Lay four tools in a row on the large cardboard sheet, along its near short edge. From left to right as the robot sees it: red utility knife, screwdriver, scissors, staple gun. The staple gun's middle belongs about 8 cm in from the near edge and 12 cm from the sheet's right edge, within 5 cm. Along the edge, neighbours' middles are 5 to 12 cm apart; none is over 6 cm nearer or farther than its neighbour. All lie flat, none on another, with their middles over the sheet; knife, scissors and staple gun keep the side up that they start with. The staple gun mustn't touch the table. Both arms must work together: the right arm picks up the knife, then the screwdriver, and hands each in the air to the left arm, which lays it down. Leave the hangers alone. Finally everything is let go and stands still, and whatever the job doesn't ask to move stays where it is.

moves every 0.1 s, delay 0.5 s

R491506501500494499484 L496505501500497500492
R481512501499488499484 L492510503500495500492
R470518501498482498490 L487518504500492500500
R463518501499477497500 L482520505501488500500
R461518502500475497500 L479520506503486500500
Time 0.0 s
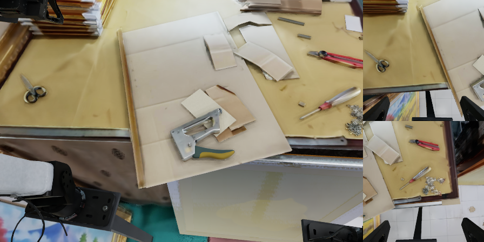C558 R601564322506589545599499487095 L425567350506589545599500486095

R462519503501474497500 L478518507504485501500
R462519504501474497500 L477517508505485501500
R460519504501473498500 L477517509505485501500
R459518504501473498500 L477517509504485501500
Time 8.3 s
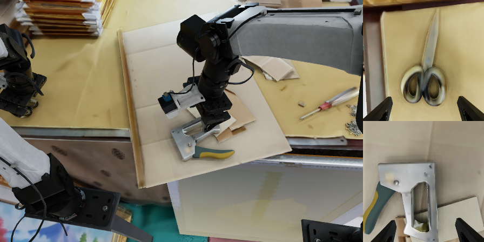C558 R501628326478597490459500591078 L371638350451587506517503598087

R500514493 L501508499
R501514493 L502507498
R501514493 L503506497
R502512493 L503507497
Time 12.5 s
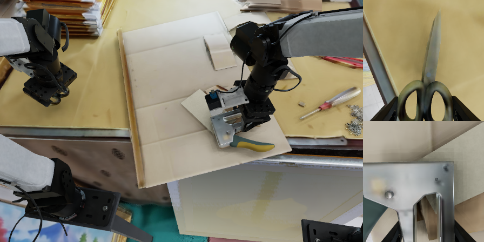C558 R529634329481598489479506597060 L404625350460589519548503588069

R500500506503502502490 L534485493506505505490
R501501505503502501490 L534484492506505505490
R501503505502502501490 L533484492507505504490
R501502505502502501490 L533485491507505504490
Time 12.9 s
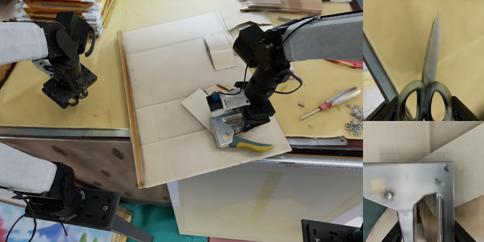C558 R527635329478597492477503597060 L419625348462589524558502582069

R501501505502502500490 L533484491507505503490
R501501505 L534484490507505503490
R502501505502503500490 L534485490507505503490
R502501506502503500519 L535485491508505503490
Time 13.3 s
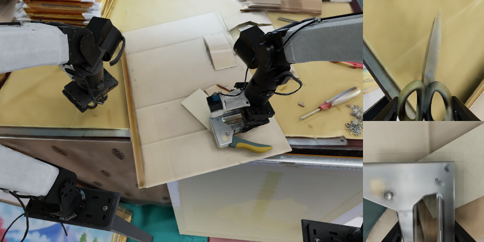C558 R527636329477597492477502597060 L433625344464589528567504575069

R502501506502503500519 L535486490507505503490
R502490506502503500517 L534486488507506502490
R502476504 L534486487507506502490
R502461503 L533487485507506502490
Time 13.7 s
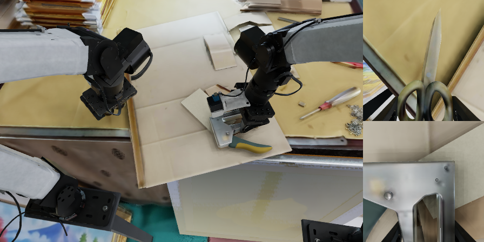C558 R527636329476597493477502597060 L446624338467589532574503567069

R501447503501503501500 L533488484507506502490
R508441506502505503500 L533488483507506501490
R517441506502507504500 L533487483507506501490
R529451510502509505500 L534487483507507501490
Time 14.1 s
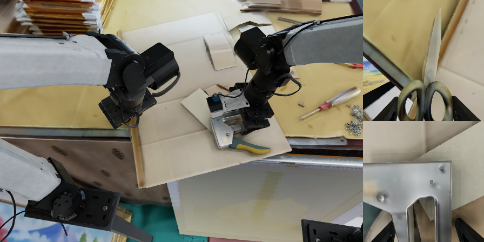C558 R527637330477597494478500597078 L458624332470589536581503559069

R536461511501510505500 L534488482507507501490
R539471512501508506500 L533489481507507501490
R538476514502507507500 L533489481507507501490
R536478516504505508500 L534489482507507500490
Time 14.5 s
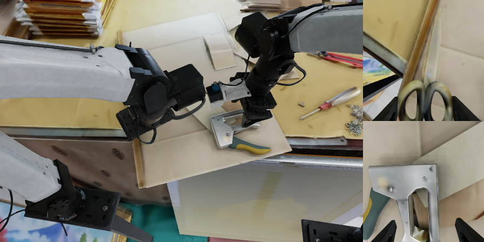C558 R528625333476597497480498598078 L470625324474588539586503550069

R535479517505505508500 L535490482506508500490
R534481517506504508500 L535492481506508500490
R534482518506504508500 L535493481506509500490
R534483519506504509480 L534497481506509500490
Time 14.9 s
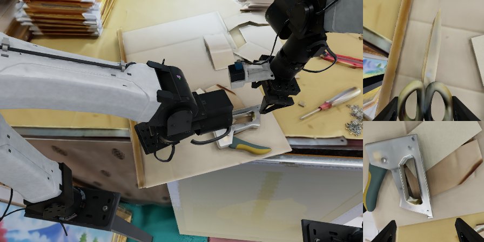C558 R542621338473596499493499600078 L481625315478588542591503541069

R534485521506505509480 L533499482506509500490
R533488522506505508489 L527505487506506500490
R533492522505505508500 L523510492506504499490
R533492522505504508500 L517512499506502498490
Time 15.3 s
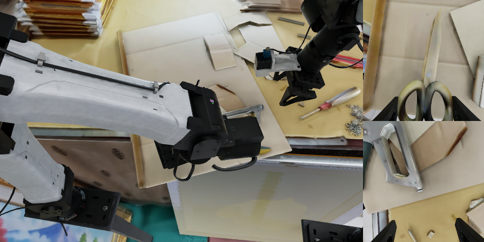C558 R555620343469595504501497600078 L493626307482588545595503532069

R535491523506505508500 L515512502505501497490
R535490523506505508500 L516510504505500497490
R535490522505505508500 L515509504505501497490
R534490522505505508500 L514507504505501498490
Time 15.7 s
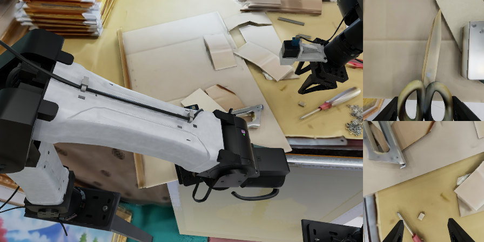C558 R568619348465593510510493599059 L500631301484587546597505524069

R534491520504505508500 L516502504505501497490
R534491517504505508500 L516499504505501497490
R534492517503505508500 L517499503505501497490
R534493516503506508500 L518501503505501497490
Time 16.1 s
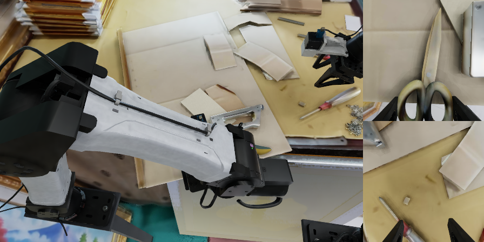C558 R582620356462591516519490598059 L503637300484587546597505524069

R534495516503506508500 L518502503505501497490
R533496515503506509500 L517502503504501496490
R533497516503506509500 L516502502503501495490
R533499516503506509500 L517502501503501495490
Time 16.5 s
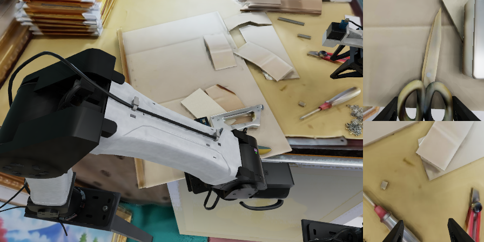C558 R595621363459588523526487596059 L504639300483587547597505524069

R532500515503506509500 L517502501503501495490
R519496509502504508500 L517502501503501495490
R516496507502504508500 L517502501503501495490
R513495506502503507500 L517502501503501495490
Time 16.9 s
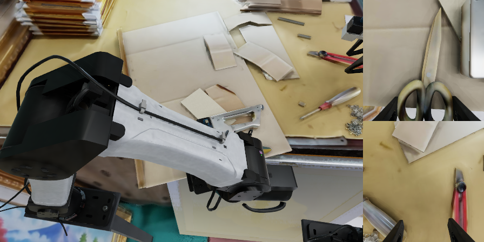C558 R608624369458586529534486593059 L504639301482586548597507524069

R516496509502504507500 L517502501503501494490
R512496506501503506500 L517502501503501494490
R511496503501503506500 L517502501503501494490
R508495501501503506500 L517502501503501494490
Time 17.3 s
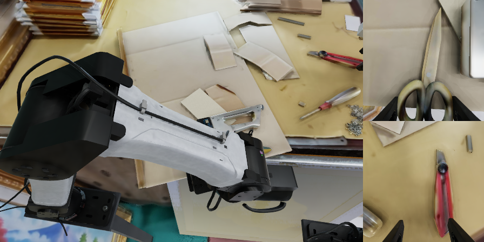C558 R619627373456584533541486590059 L504639301482585549597507524069

R506493502501503506500 L516502501503501495490
R506494502501502506500 L516502501503501494490
R506494502501502506500 L517502501503501494490
R505494502501503506500 L516502501503501494490
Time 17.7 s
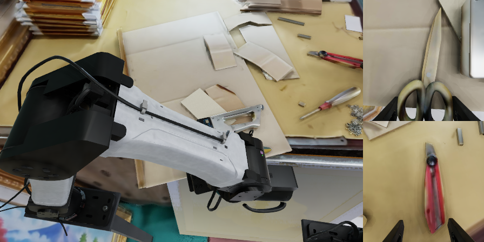C558 R623629376456582536544485589059 L504639301481585549597507524069

R505494500500503506500 L516502501503501495490
R503493500501502505500 L516502501503501495490
R502491500501502505500 L516502502503501494490
R499491499500502505500 L517502502503501494490
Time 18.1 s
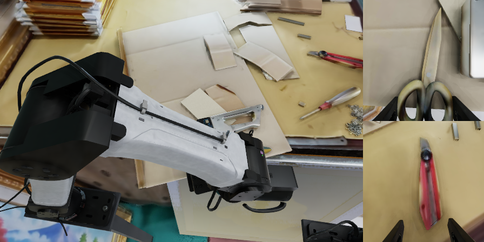C558 R626630378455581537545484588059 L504639301481585549597507524069

R499491499500502505500 L517502501503501494490
R499491499500502505500 L516502501503501495490
R498491498500502505500 L516502501503501495490
R499493498500501504500 L516502501503501494490
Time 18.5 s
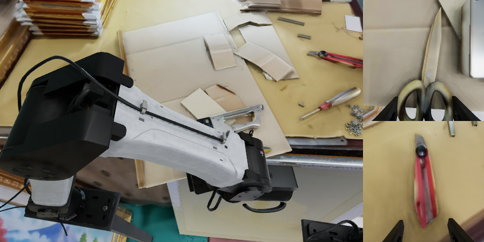C558 R628631378455581538546485587059 L504639301481585549597507524069

R499495498500501503500 L517502501503501494490
R500496500 L517502501503501494490
L516502501503501495490
L516502501503501495490
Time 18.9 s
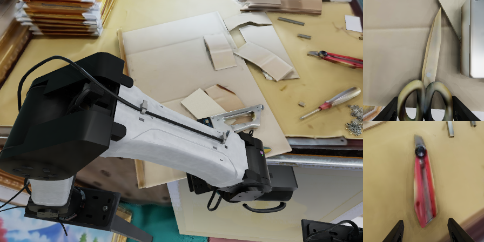C558 R628630379454580539547485587059 L504639301481585549597507524069

L516502501503501495490
L517502501503501494490
L517502502503501494490
L517502501502501494490
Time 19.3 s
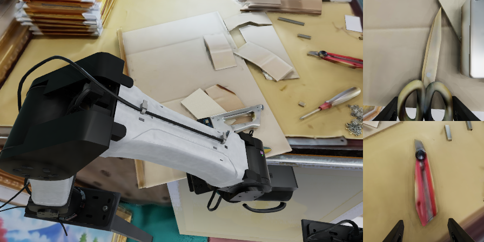C558 R628629378452579539548486587059 L504639301481585549597507524069

L516502501502501495490
L516502501503501495490
L517502501503501495490
L517502501503501494490
L515499501503500494490
L512495500502500494490
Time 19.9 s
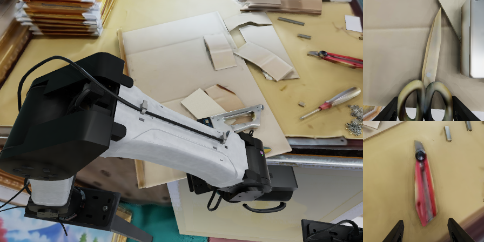C558 R628629378452578539548487587059 L504639301481585549597507525069

L512493500503497494490
L512490500503494494490
L515490499503491495490
L515491499503490497490
L510495500503491499490
L505497501503494500490
L501497502503496501490
L501497502503498501490
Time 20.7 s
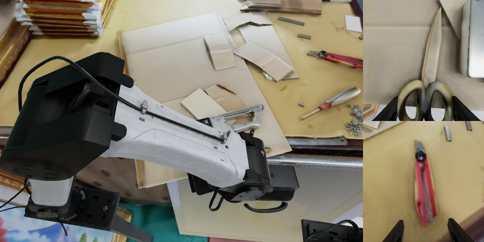C558 R628629378452578539548487587059 L507638300483586548596503529069

L500498502503499501490
L500499502503500501490
L500500502503500501490
L500501502503500501490
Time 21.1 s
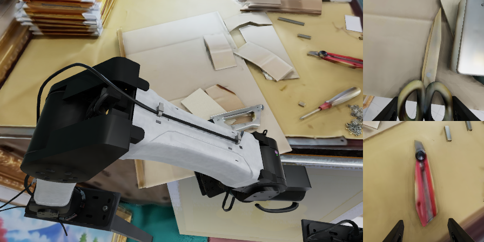C558 R628629378452578539548487587059 L509639299481586547593501536069

L500501502503500502490
L500501503503500502490
L500501503503500502490
L500500502503500502490
L500500502503500502490
L500500502
L500501503
L500501502
L500501502
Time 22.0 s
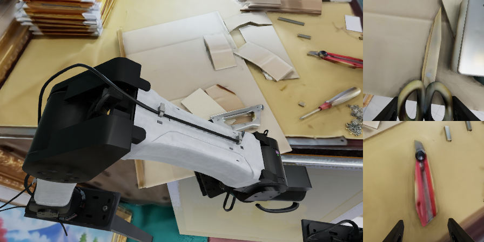C558 R628629378452578539548487586059 L509639299481586546593501537069

R496507503 L500501502501500500516
R492513506499499500500 L500501502501500501516
R487521509498498501500 L500490502501500501515
R483528510496498502500 L503480503
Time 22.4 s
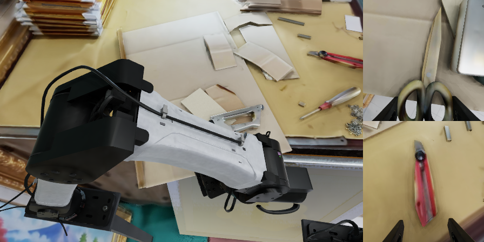C558 R628629378452578539548487586059 L509639299480586547593501537069

R482528511497498501500 L503467503500501498500
R484521510 L501455503498501497500
R489512509 L497447507494503495500
R492511506 L496439510489505491500
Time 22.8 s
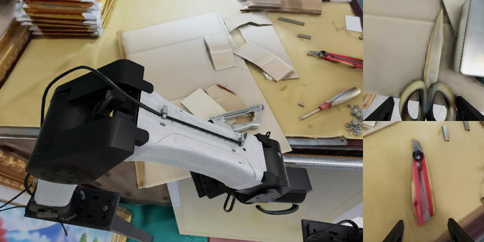C558 R628631379453579540548485586059 L508639299479585547593503537083

R495509503 L494439517486506488490
R495509500 L492444521484507488490
R495509499 L489455524484509489494
R494509498 L487464525483511490500
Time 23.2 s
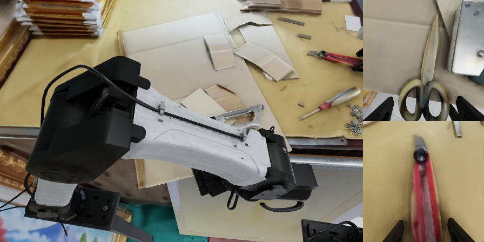C558 R623638383451579537546487588059 L510634300479586546593503537084

R494509498 L487469526483512489500
R494509498 L489471526483512488500
R495509497497500501460 L492471526484513486500
R495509496497500500460 L494470525485513485500
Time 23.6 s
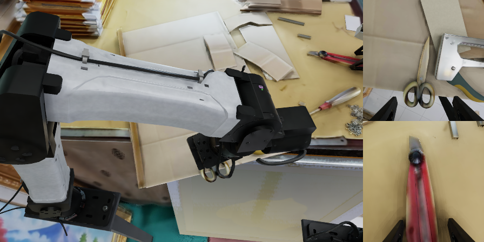C558 R623638384452579539547486587059 L508619309491594534593496537074

R497507497498500499460 L500471515490512486500
R497506497498500499461 L502468512492511486500
R497505497497499499461 L501469510492511487500
R497504497497499499461 L500469512493509487500
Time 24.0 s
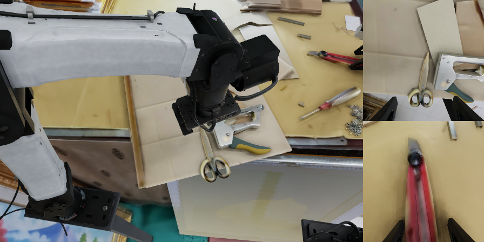C558 R623638384451578539547487587041 L502614320498599517594496534074

R497503497 L499473511495507489500
R497503497 L500479507495507492500
R498503497 L501482503495507493500
R498503497 L502483505496506493500
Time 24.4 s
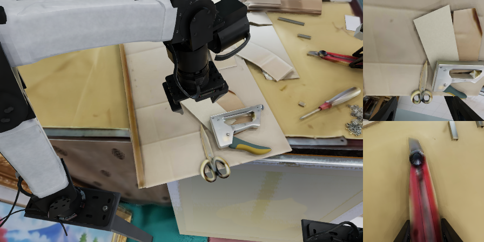C558 R622638384451578539548486587040 L501611327508600504595491529074

R497503497 L500485505497505494500
R498504497 L500485505497504494500
R498504497 L501484505498504494500
R498504497 L501484506498504494500
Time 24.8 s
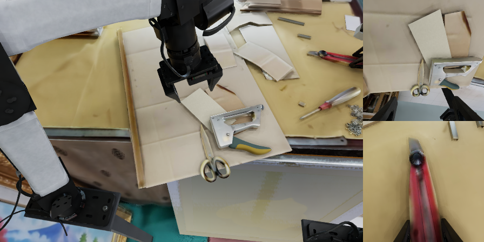C558 R622638384451578539548486587040 L500606332515599498595486527074

R499504497 L502485503499504495500
R499504497 L503487501500503495500
R499504497 L503488499500503496500
R499503497 L503488499501502496500
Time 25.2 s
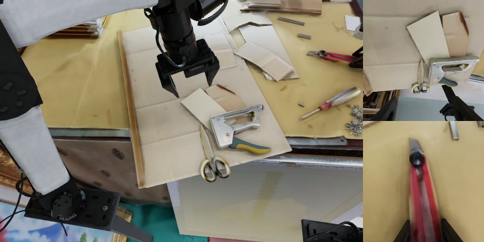C558 R622638384451579538547487587040 L499605334517598493595485526074

R499503497 L502489500501502496500
R499503498 L503489500502502496500
R499502498 L502489500502501497500
R499502498 L502490500502501497500
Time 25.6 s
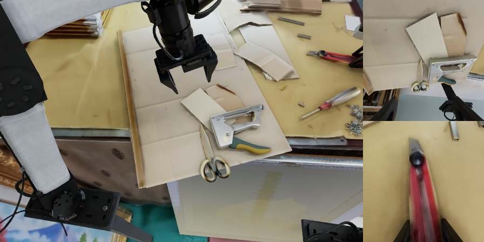C558 R622638384451579538547487587040 L499605335518598491596484525074

R499502498 L501491500
R499502498 L500494499
R499502498 L500494499
R499502498 L499495500
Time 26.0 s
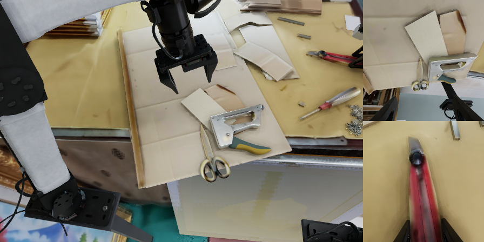C558 R622638384451579538547487587040 L499604335519598490596484524074

R499502498 L499497500
R499502498
R499502498
R499502498
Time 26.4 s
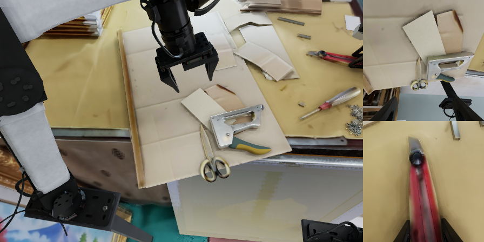C558 R622638384451579538547487587040 L499603335521597491596482523074

R499502498
R498492495
R497481493
R496468489500501501490
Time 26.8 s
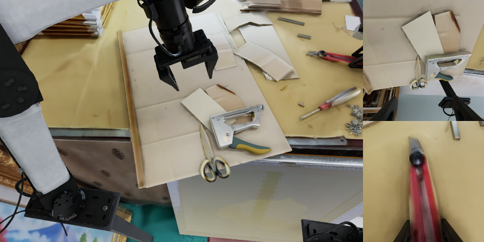C558 R622638384451579538547487587040 L499601335522597492595481523074

R495455485
R493443483502504501490
R494431488506507500490
R491422492512509499490
R496427504515508498490
R494430506517508498490
R489439504517509498490
R480444495515510499490
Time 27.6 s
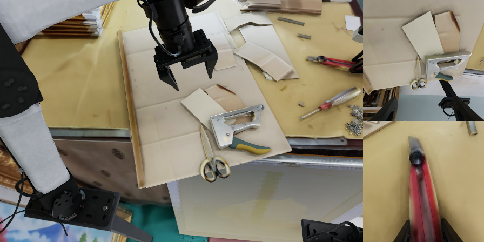C558 R618636375450582529548498588040 L499601335522597492595481523074

R476444494517511498490
R475443499520512497490
R474450500520512497490
R474457501520512498490
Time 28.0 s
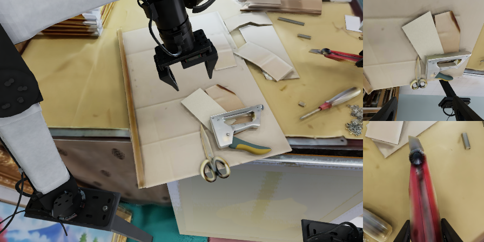C558 R614625370454582533553496585040 L499601335522597492595481523074

R474462502520512498490
R474464501520513499490
R474463502520513499490
R474462503521513499490
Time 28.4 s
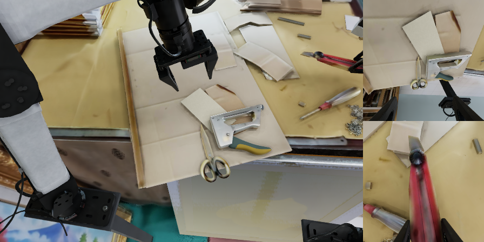C558 R603619361458583537559495580040 L499602335521597492595481523074

R473462504521513499490
R472463504521513500490
R472464504521513500490
R472464504521513501490
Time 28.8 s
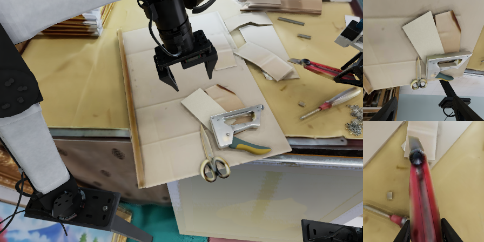C558 R591620352463583541566492575040 L499602335521597491595481523074

R472464503521513501490
R471464503521514502490
R471464503521514503490
R470464503521515504490
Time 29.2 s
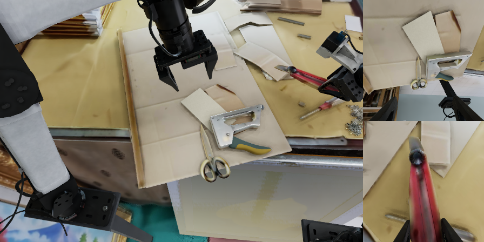C558 R579620345470583547571487569040 L499602335521597491595481523074

R470464503521515505490
R469465503521516506490
R468465503521516507490
R468465503521517508490
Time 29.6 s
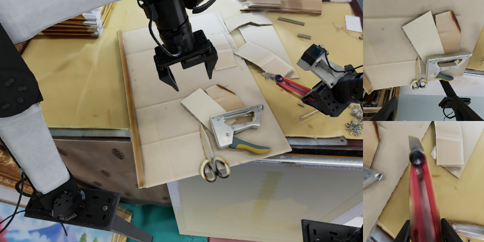C558 R567621337477582552575481563040 L499602335521597492595481523074

R467465503521517509490
R466465503521518510490
R465465503520518511490
R464467503519519513490
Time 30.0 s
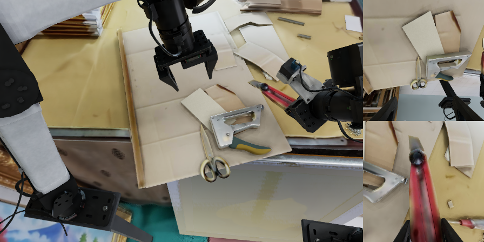C558 R556622330485581557578474557040 L499602335521597492595481523074

R463469504517519513490
R460467504517520514490
R456464506517519516490
R455465505517519517490
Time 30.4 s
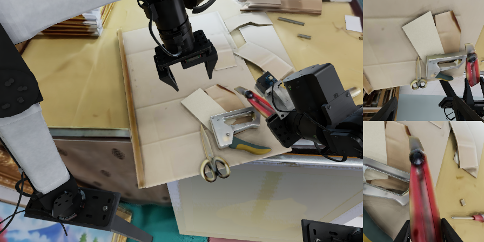C558 R544621324493577564580466550040 L499602335521597492595481523074

R456467504515519517490
R456468502514519516490
R456466503513518516490
R457465503512517515490
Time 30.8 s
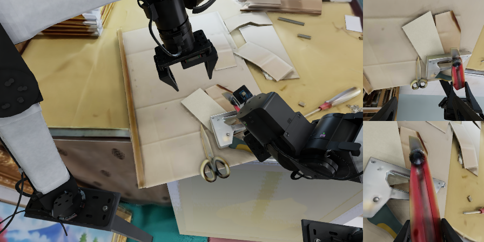C558 R533621319501572569582460541040 L499602335521597492595481523074

R472468506510515515490
R475463508509513514490
R476458509508511513490
R475450513508509512490
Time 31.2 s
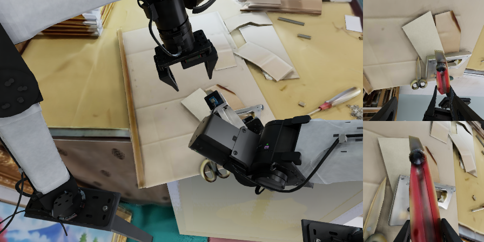C558 R519619316508567574586458529040 L499602335521597492595481523074

R477446514507506512490
R489457512506505511490
R496469510505505509490
R499479508505504509490
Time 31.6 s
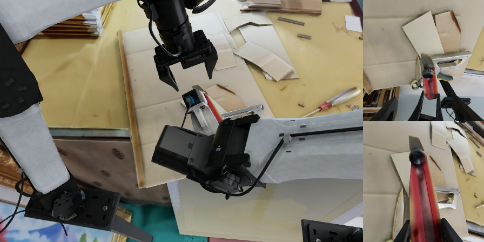C558 R510614316513564576589458519040 L499602335521597492595481523074

R497480509505504510490
R495479510506504512490
R494478510506504512490
R493479508505503512490
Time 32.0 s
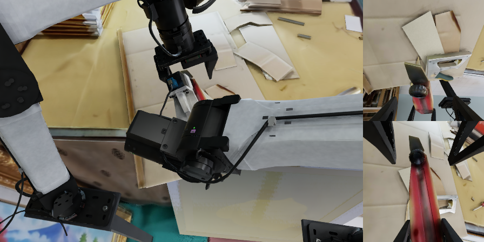C558 R505606317513562577590460517040 L499602335521597492595481523074

R494481507505503511490
R496484505503502508490
R498489504502501505490
R499495502
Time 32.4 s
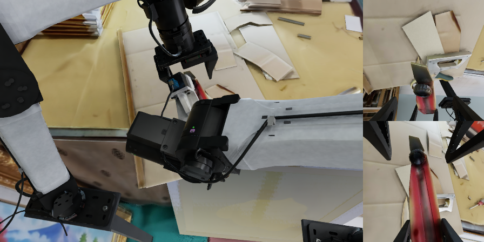C558 R505606317515562577590459516040 L499602335521597492595481523074

hold
R501502499
R501503499
R501503499
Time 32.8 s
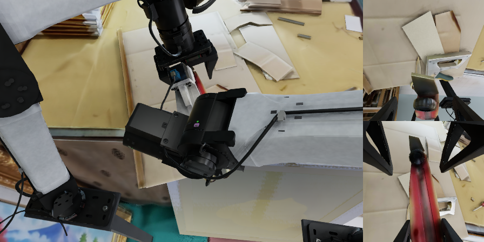C558 R504601319511560579593467513040 L499602335521597492595481523074

R501503499
R501503499
R501503499
R501503499
R501502499
R501502499
R501502499
R501502499
R501502499
R501502499
R501502499 L501498499500500500478
R501502499 L501497498500500500478
L501496498500500500460
L501497498500500500460
L501497498500500500461
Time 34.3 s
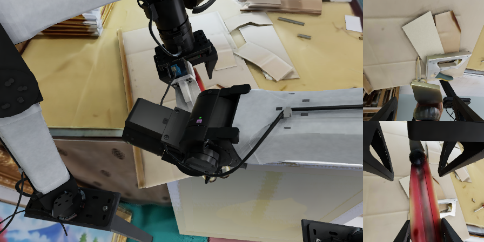C558 R504601319510560579594467512040 L499602335521597492595481523074

L499497497499500501471
L499497497499500501471
L499497497499500501471
L499497497
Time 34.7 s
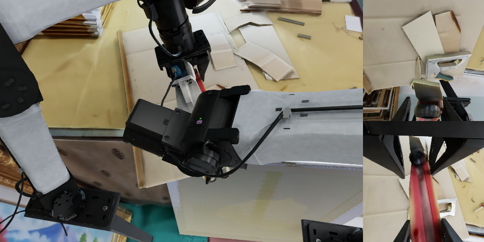C558 R503601319510560579594467513040 L500602335522597492595480523030

L499497497
L499497497
L499498498
L499499498
R501502500 L499500498
R501502500 L499500498
